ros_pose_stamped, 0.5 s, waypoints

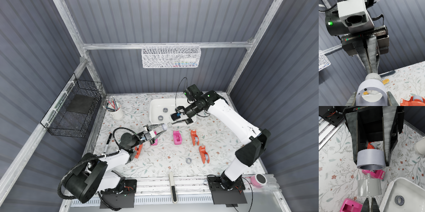R 254 -12 282, -13 71 -69, 86 43 28, 4. L 227 49 276, 30 -92 25, -76 -39 -52, 35. Camera -121 66 886, 63 0 -77, -2 -100 -1
right_pose: {position: {x: 0.2535, y: -0.0119, z: 0.2819}, orientation: {x: -0.438, y: -0.809, z: -0.306, w: 0.246}}
right_gripper: {position: 0.0039}
left_pose: {position: {x: 0.2270, y: 0.0493, z: 0.2763}, orientation: {x: 0.374, y: -0.483, z: 0.746, w: 0.266}}
left_gripper: {position: 0.0348}

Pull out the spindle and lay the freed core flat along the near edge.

right_pose: {position: {x: 0.2559, y: -0.0115, z: 0.2847}, orientation: {x: -0.430, y: -0.812, z: -0.310, w: 0.246}}
right_gripper: {position: 0.0000}
left_pose: {position: {x: 0.2269, y: 0.0493, z: 0.2765}, orientation: {x: 0.373, y: -0.482, z: 0.747, w: 0.266}}
left_gripper: {position: 0.0000}
